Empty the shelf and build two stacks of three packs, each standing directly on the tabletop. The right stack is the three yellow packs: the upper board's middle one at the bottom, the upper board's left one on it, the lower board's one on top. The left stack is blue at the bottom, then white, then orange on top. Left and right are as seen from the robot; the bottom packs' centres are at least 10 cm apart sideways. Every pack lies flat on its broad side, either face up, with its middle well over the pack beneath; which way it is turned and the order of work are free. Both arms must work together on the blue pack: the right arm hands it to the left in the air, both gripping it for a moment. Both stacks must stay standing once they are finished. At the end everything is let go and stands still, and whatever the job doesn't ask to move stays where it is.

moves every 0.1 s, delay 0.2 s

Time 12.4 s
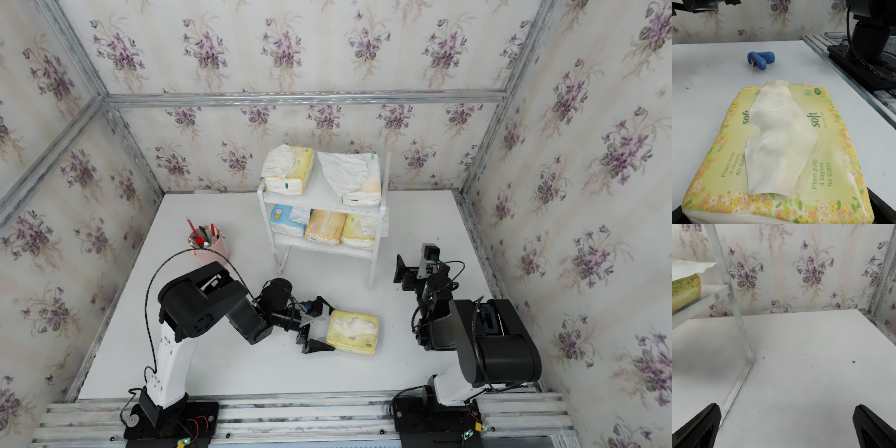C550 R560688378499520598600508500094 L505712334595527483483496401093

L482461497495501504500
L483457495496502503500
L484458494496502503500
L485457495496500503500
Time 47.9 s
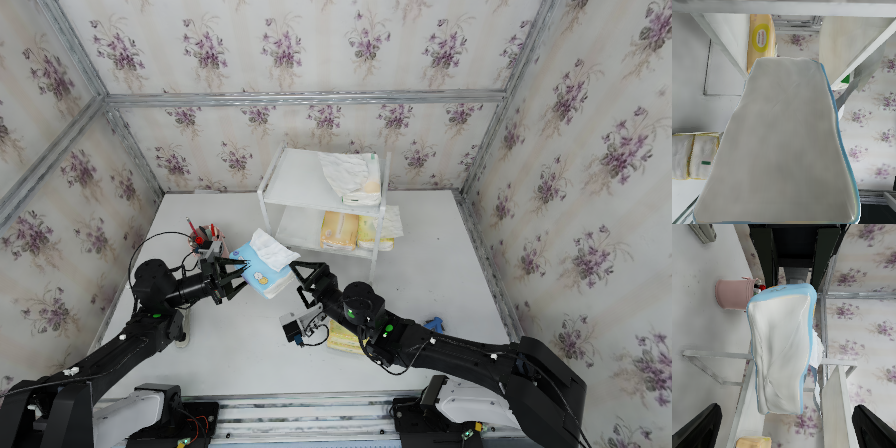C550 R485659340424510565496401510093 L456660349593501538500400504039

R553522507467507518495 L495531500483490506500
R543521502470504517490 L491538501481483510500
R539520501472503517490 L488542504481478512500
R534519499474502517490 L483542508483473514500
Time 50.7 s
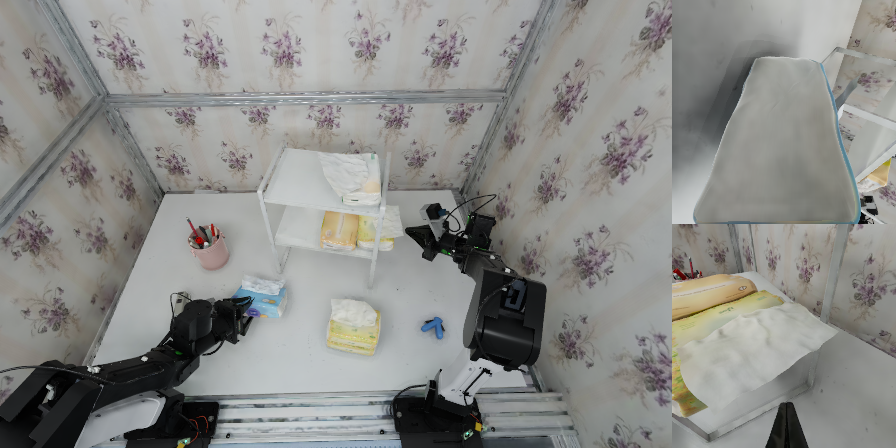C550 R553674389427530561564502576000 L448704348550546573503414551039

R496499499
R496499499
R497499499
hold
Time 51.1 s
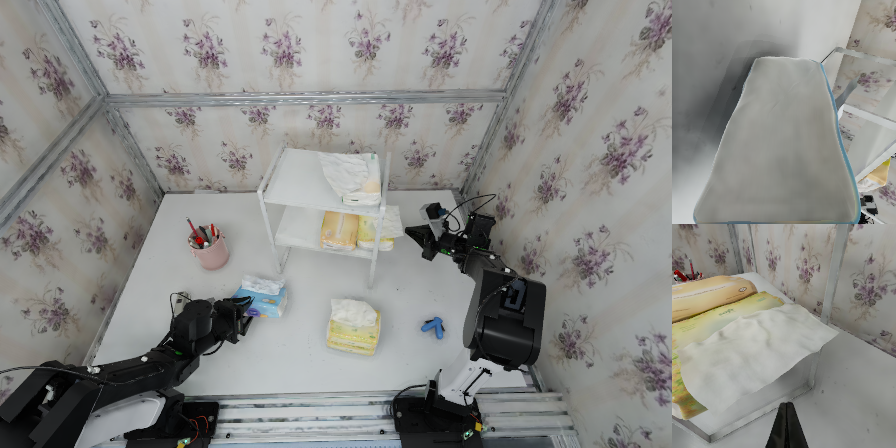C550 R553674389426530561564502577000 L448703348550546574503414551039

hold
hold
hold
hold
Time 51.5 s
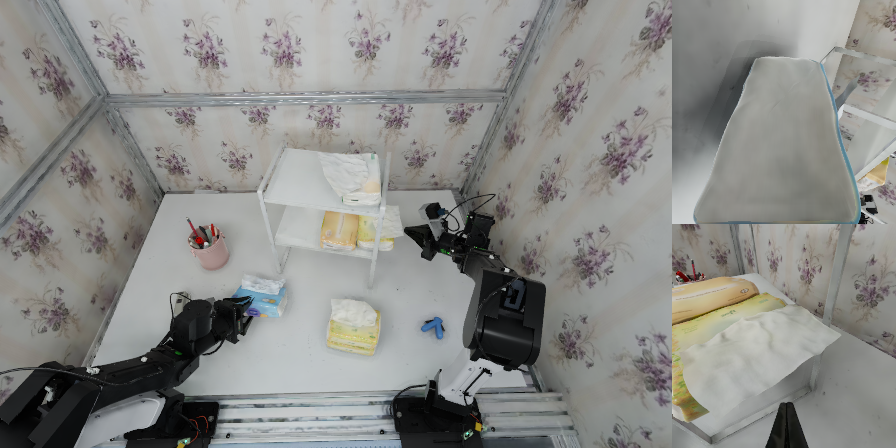C550 R552674389426529561564502577000 L448703348550546574503414551039

hold
hold
hold
hold
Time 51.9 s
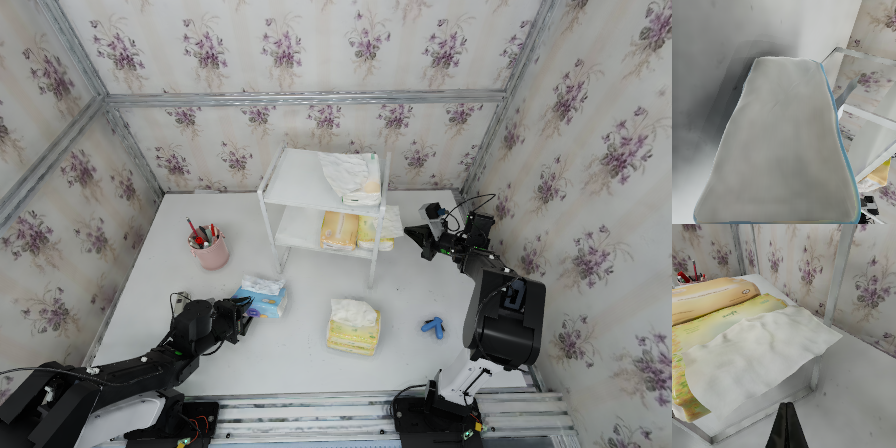C550 R552673389426529560564502577000 L447704348550546573504414552039

R491500499 L501500500500500500540
R481499498 L501500500500500500540
R476500498 L500500500500500500539
R477501498 L500500501500500500516
R481498500501504499500 L500500501500500500509
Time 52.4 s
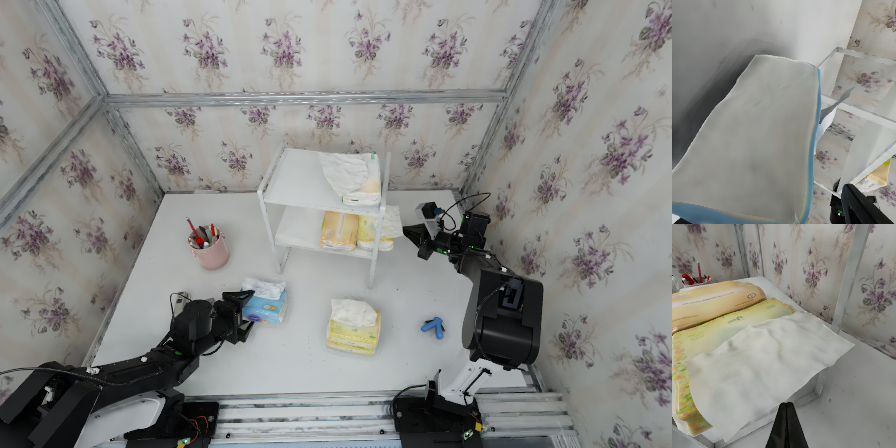C550 R546674388423529557561504579000 L447704348550546573504414552085

R483496502502504498500
R483496502502504499500 L495511490492500504500
R483496503502504499500 L489521479485500508500
R483497502501504499500 L487520475484500509500
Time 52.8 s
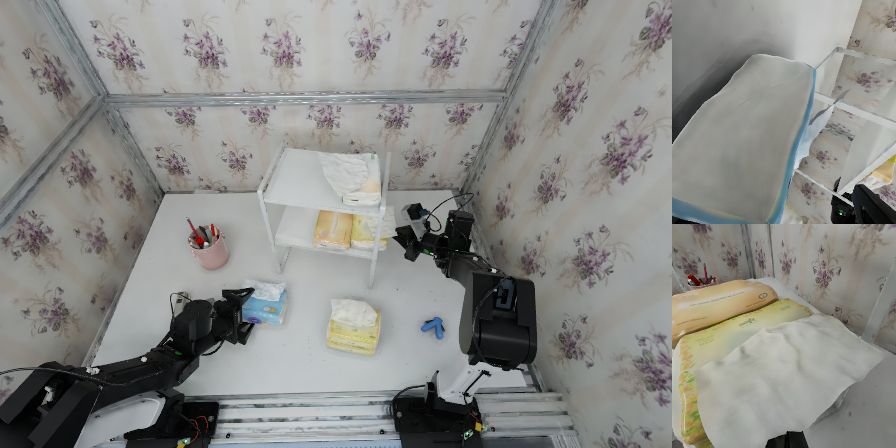C550 R539674388423529557560504580000 L447704347550547573504415552093

R483496503501504498500 L486519474484501509500
R484496503502505498500 L486514476484501509500
R485497503502505499500 L487508478485501509500
R492497502502505499500 L487502479487501508500
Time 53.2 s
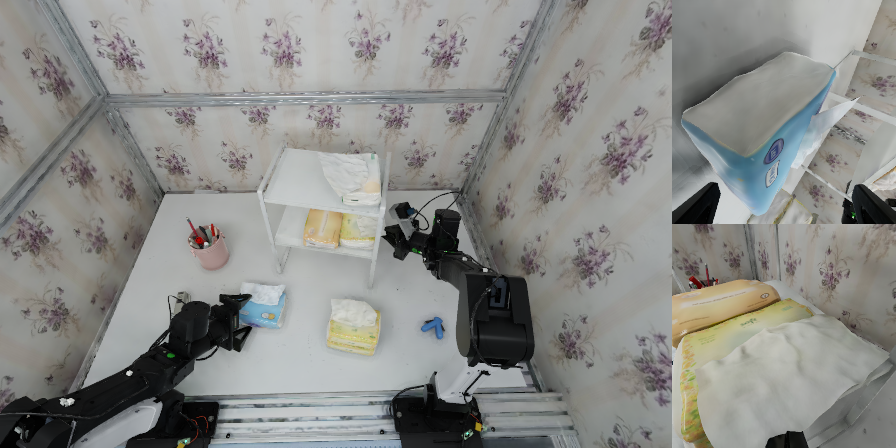C550 R532674389423529557560504580000 L445705342548555569507420559093

R499497501502505499500 L487500477487501508500
R515496493501504499500 L488488482490502508500
R526495484500503499500 L490474487494503507500
R535495473498503499500 L491458496503507509500
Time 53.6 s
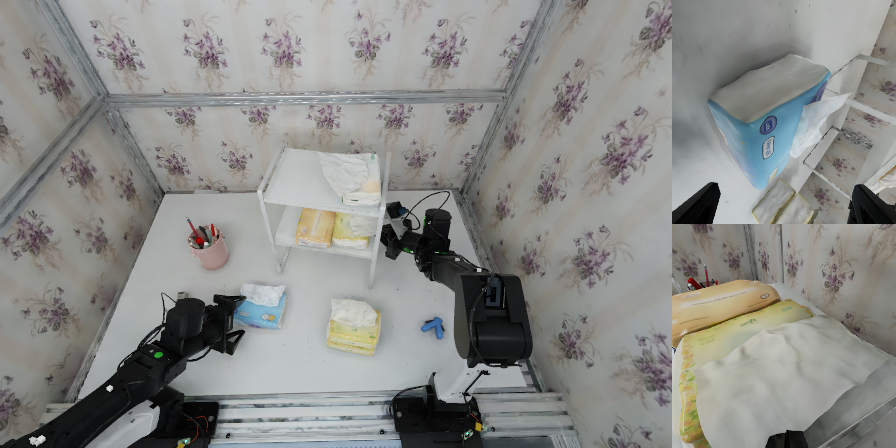C550 R528674389423529557561504579000 L442700339545561566511424564093

R542497467496502500500 L491451501510511512500
R532492460495504498540 L486463502516519522500
R522487456495506497540 L482474502520526530500
R509481455494511495540 L479486502521528534500
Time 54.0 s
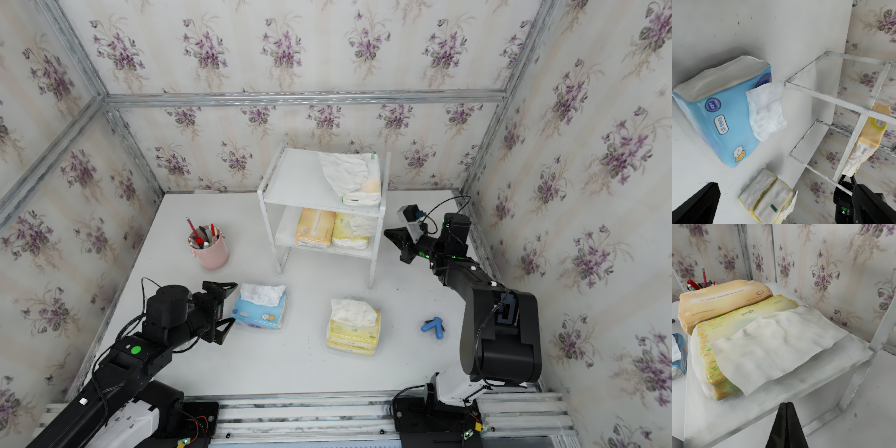C550 R539671384426529561564504576007 L440683341544557570518418555093

R504478459494516494540 L481489503522529535500
R501483464491520493540 L484488504524529535500
R500489467487523493528 L485486506525529535500
R500489471486526493512 L484484508526528537500
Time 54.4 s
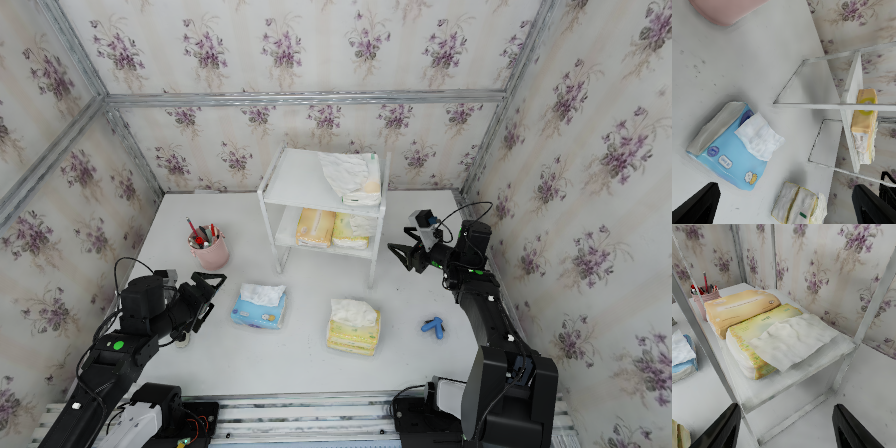C550 R542659371433530568571499571074 L431676345540554574550419531093

R503484475487528492500 L482481510527527538500
R503474481490528492500 L482479512528527539500
R504469486493527492500 L482477513529526539500
R504473491493525492500 L482476514529525540500
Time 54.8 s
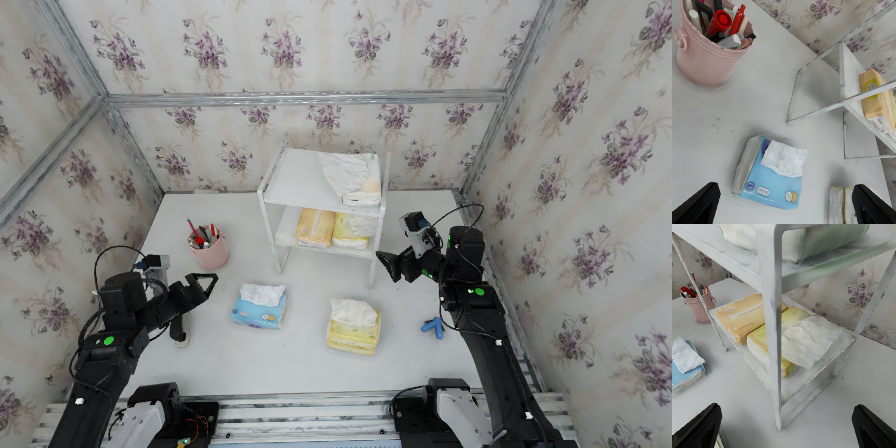C550 R534648361448539576582498557093 L421671348537549579581442498093

R505477494492524492500 L482474514530524541500
R504477498492523492500 L481473515529522540500
R503476501493523492500 L481473515528521540500
R498474507495521493500 L483474514526518536500
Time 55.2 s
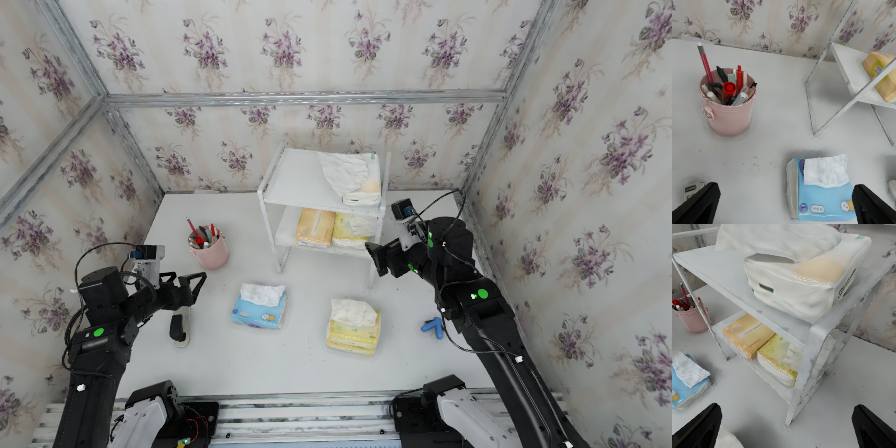C550 R529637357458543580588496548093 L415667352535544583593473475093

R495469511497519495500 L485475513524516533500
R500479519498516496500 L489478510520514527500
R506488524500514497500 L491480509517512523500
R512499517499511497500 L497484505512509515500
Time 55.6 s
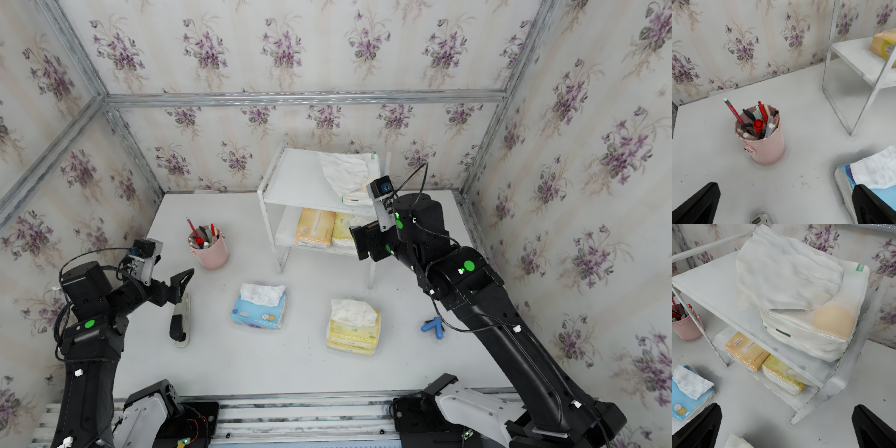C550 R520627360469549581592494539093 L408662356532537587592510461093

R512502509500508497500 L501489503508507509500
R514497504501507498500 L503491501506505505500
R514493502503506499500 L502493501504504503500
R513493502503506499500 L502494500503503502500
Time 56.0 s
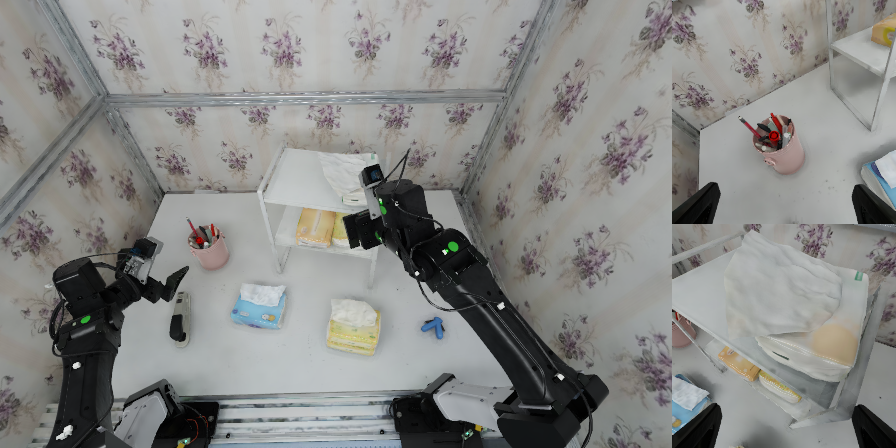C550 R519627365474552581594493535093 L406659358533534588586527457093

R513493502503506499500 L502495500502503501500
R511493501502505500500 L501495500
R508494500502503500500 L501496500
R505495499
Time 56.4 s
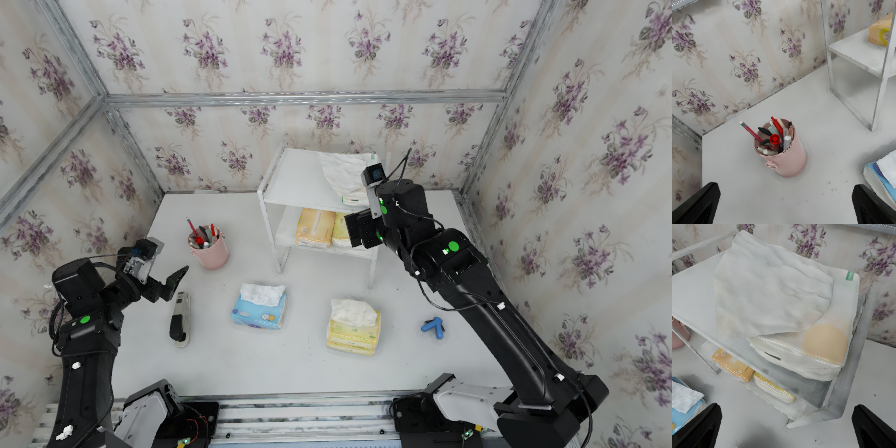C550 R521627365477551583594492532093 L406658358534533588585530456093

R502498499
hold
R499502500
R499502500
